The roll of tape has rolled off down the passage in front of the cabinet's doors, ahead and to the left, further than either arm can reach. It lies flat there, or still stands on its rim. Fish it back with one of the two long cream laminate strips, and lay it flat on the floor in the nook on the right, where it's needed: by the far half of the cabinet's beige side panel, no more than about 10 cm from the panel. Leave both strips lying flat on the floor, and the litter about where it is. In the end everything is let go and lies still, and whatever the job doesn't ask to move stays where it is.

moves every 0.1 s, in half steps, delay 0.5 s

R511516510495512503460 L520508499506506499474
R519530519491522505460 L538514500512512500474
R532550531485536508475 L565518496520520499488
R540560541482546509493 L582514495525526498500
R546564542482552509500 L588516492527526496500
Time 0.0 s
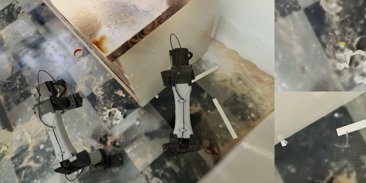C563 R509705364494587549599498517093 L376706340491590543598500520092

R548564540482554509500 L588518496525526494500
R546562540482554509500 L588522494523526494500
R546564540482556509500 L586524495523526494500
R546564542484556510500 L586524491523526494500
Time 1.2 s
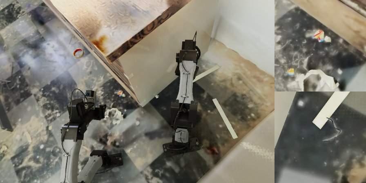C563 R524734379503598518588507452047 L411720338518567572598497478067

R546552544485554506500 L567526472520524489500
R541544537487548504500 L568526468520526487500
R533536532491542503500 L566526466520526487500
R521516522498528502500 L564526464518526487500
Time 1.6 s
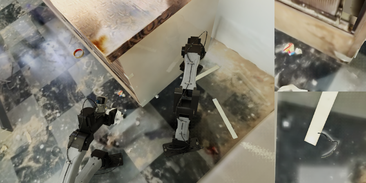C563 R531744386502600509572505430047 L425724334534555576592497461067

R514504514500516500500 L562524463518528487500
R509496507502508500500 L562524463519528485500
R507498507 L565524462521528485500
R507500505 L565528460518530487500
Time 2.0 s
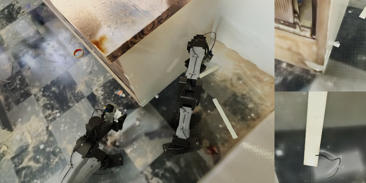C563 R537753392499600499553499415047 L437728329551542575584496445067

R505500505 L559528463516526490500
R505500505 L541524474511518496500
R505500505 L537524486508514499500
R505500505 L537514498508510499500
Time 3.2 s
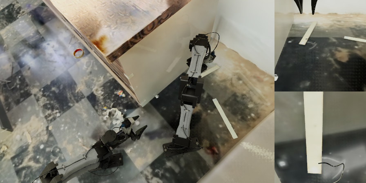C563 R538753394499600499547499412047 L462738320579515560561498420067

L516490502
L512484500506504499500
L511478498507504497500
L510476500507504495500
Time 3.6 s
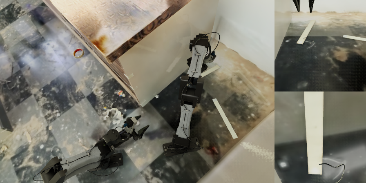C563 R538753394499600499547500412047 L464739321579515559560498420067

L510476500507502495500
L508478499507502497500
L508480499507502497500
L509480497507502497500
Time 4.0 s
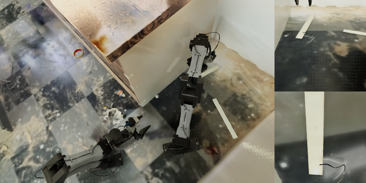C563 R538753394499600499547500412047 L465742322579518559560499420067

L509480497505502497500
L509480497504504499500
L509480497504504499500
L509478497507502497500
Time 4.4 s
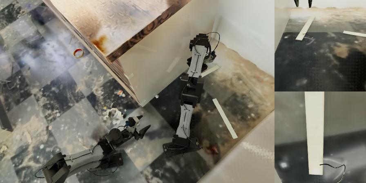C563 R538753394499600499547500412047 L465742322579517559560499420067

L508476499507502495500
L508476499507502497500
L508478499507504497500
L508478499507502497500
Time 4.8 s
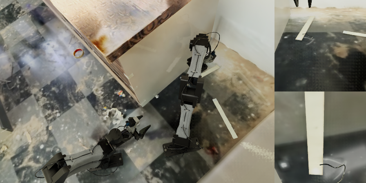C563 R538753394499600499547500412047 L465742322579518559560499420067

L508478499507502497500
R502518502 L508478499507502497500
R503536505 L508478499507502497500
R505562505 L508478499505502497500
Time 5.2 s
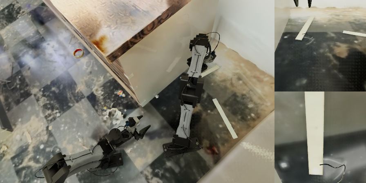C563 R538753394499600499547500412047 L465742321579517559560499420067

R506580499494502501500 L508480499505502497500
R507588497492502501500 L508478499507504497500
R505588497494502501500 L509478497507504497500
R509580497 L508478499507502497500
R511568498494500501500 L508478499505502497500
R509550495494500501500 L508478499505502497500
R511542496 L508478499505502497500
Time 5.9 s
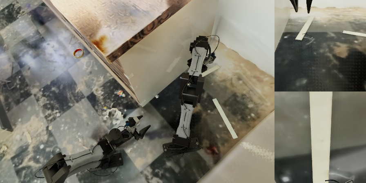C563 R540761397500600501547501412047 L465742321579517559560499420067

R512536500 L508478499505502497500
R512534500 L508478499505502497500
R510528500 L508478499505502497500
R510520504 L508478499505502497500
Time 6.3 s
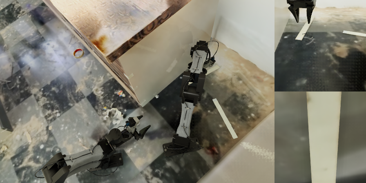C563 R541773398499600499546500411047 L465742321579517559560499420067

R511516506 L508478499505502497500
R513516508 L508480499505502497500
R515516510 L506484501
R513514510 L502492500
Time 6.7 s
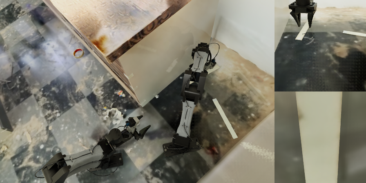C563 R543778398498600498545499410047 L465742321579517559560499420067

R507514505 L502494500
R506514501 L502492500
R504514499 L502494500
R504514499 L502494500
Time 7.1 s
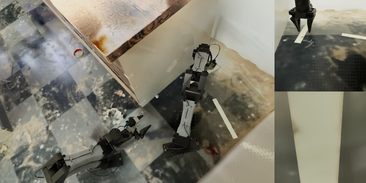C563 R544780399498600498545499410047 L466740321580516558559499419067

R504514499 L502494500
R504514499 L502494500
R504514499 L502494500
R502512498 L502494500
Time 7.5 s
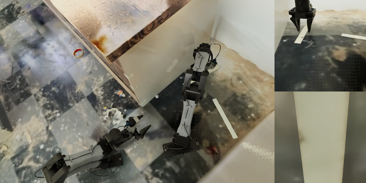C563 R545780400498600499545500411047 L466740321580516558559499419067

R502512498 L502496500
R502512498
R503512496
R502512498
R503512496
R502508498498498500460
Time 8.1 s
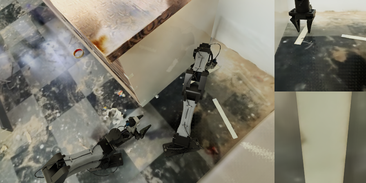C563 R545780400498600499545500411047 L466739321580515558559500419067

R503504496498498500460
R499504496498500500476
R499504496498500500476
R499504496498500500476
R499504496
R499504496
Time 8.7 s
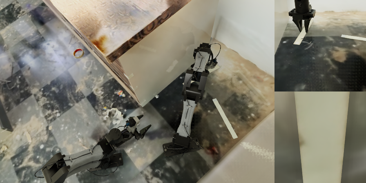C563 R545780400499600500546500411025 L466739321580515558559500419067

R499504496
R499504496
R499504496
R499504496
R499504496
R499504496
R499504496
R499504496
R499502496498512500490
R499500496498524500490
R497480493498530500490
R495460493498534502490
R493434495500526500490
R489408502504518501490
R487392506511508498490
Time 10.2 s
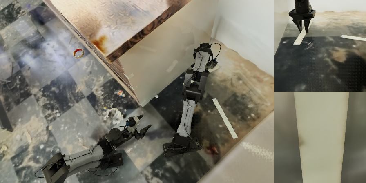C563 R546780400499600500544500410025 L466739321580515558559500419067

R481384505515504496490
R467386489517498497490
R456384481521494495490
R447396465519492497490
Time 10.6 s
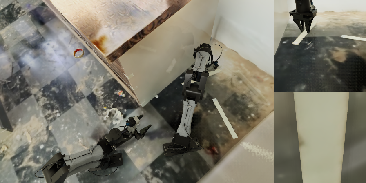C563 R544777396498600492533493406025 L466739321580515558559500419067

R444412459515492496490
R446424459514492498490
R446426459514492498490
R448424457514492498490
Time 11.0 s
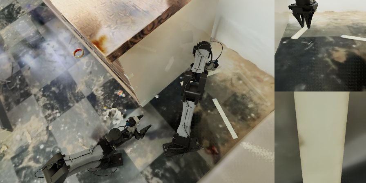C563 R541768392498600492533493406025 L466739321580515558559500419067

R446424457514492498490
R446426457514492498490
R445430453514492498490
R445432451512494500490
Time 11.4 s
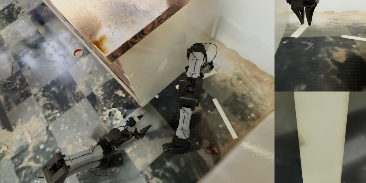C563 R532761383498600491538493408025 L466739321580515558559500419067

R446432447512494500490
R446434447510494500490
R444436445510494500490
R446438445510494500490
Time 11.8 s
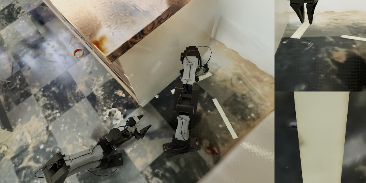C563 R525756376499600493543495410025 L466739321580515558559500419067

R446440443512494500490
R448440443512494502490
R449442441510494502490
R449442441510494502490
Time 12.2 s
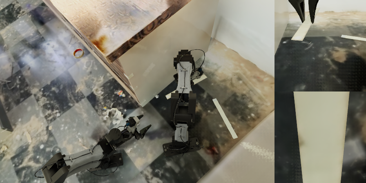C563 R516749366500600494548495413025 L466739321580515558559500419067

R447446441510494502490
R447446441510496502490
R447448439510496502490
R447458439510498504490
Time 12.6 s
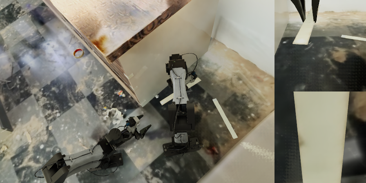C563 R508744358500600495553495415025 L466739321580515558559500419067

R449468441510500504490
R464474456508504503490
R469484463506506503490
R473492467506506503490
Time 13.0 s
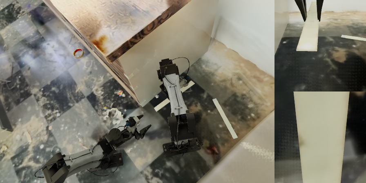C563 R500739349501600495558495419025 L466739321580515558559500419067

R473494467508506503490
R476490474509506506490
R482486483509506506490
R484486487509506506490
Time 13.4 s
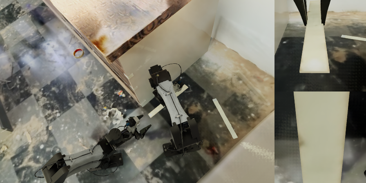C563 R492737341502600496561496421025 L466739321580515558559500419067

R484486487509504506490
R484488487509504506490
R484488487511504508490
R484488487511504508490
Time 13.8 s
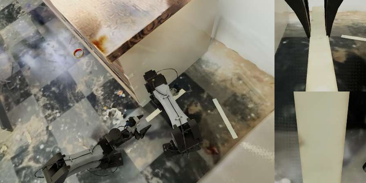C563 R488739337503600494561493421025 L466739321580515558559500419067

R488484488509504507490
R491482493509504506490
R495480495509502507490
R495480495509502507490
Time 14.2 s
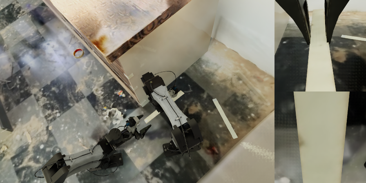C563 R486740335503600494560493421025 L466739321580515558559500419067

R496480497509502507490
R496480497509502507490
R496480497509502507490
R496480497509502507490
